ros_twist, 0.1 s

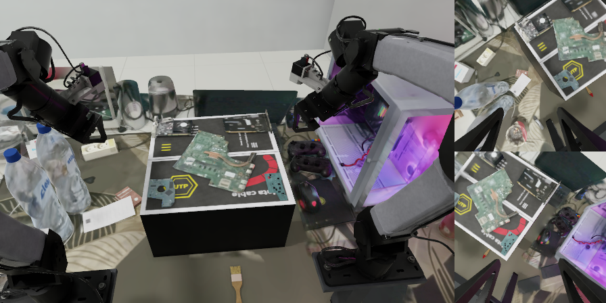R 294 -242 386, 38 26 -89, 57 -82 0, 91. L 292 274 386, 38 -26 -89, -57 -82 0, 86. Camera -266 8 820, 73 -7 -68, -9 -100 0

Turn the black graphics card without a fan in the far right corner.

finished: true
